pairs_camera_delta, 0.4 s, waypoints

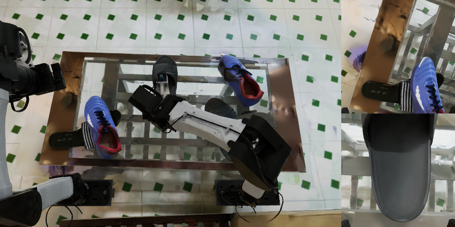R -21 -25 835, 1 -18 98, 100 -2 -2, 94. L -340 -77 647, -10 -1 100, 96 -27 9, 93. Camera 850, 1 -32 -95

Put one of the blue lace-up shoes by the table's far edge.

R: position x=+74 y=-27 z=-36 rotation rx=-13.7 ry=+6.4 rz=-28.2 grip=+1 | L: position x=+109 y=+67 z=+57 rotation rx=-18.0 ry=-13.8 rz=-3.5 grip=+1
